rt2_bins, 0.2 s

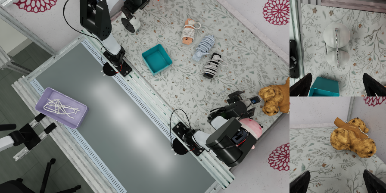R 354 -353 88, 92 -29 -27, -29 -96 7, 92. L 220 379 166, -4 14 -99, 100 9 -2, 92. Camera -120 -74 864, 11 13 -99, 74 -67 0

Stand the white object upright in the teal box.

0 128 128 128 128 128 128 0 128 128 128 127 128 128 0
